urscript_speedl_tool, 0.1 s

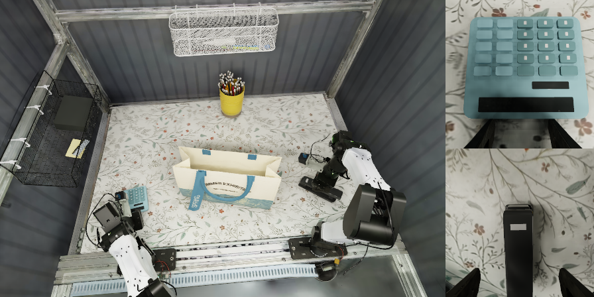R 366 867 398, -10 99 6, 54 0 84, 79. L -358 932 279, -15 83 53, 97 1 26, 56. Camera 946, -1 85 53, 100 1 0

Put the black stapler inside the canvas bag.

speedl(in_tool([0.028, 0.057, 0.085, -0.19, 0.06, 0.00]), a=5) # right
rq_move(42) # right
speedl(in_tool([0.030, -0.026, -0.009, 0.28, -0.29, -0.42]), a=5) # left
rq_move(101) # left
